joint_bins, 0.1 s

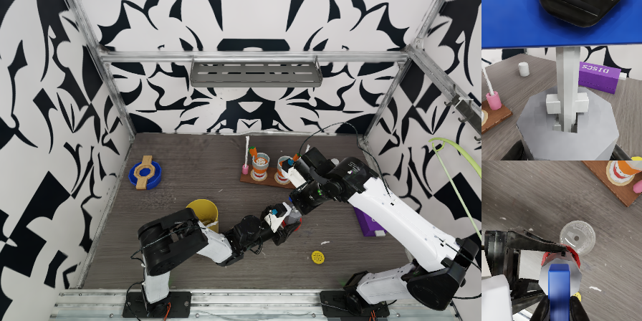R joints 41 79 87 -78 4 7, 225 -122 239, 31 17 -93, 54 -84 2, 15. L joints -64 106 38 64 -2 0, 226 -118 137, 49 -87 -11, -87 -49 0, 57. Camera -151 59 883, 64 -1 -77, -1 -100 1

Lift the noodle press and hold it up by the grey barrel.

127 128 129 128 126 123 0 128 128 128 128 128 128 159
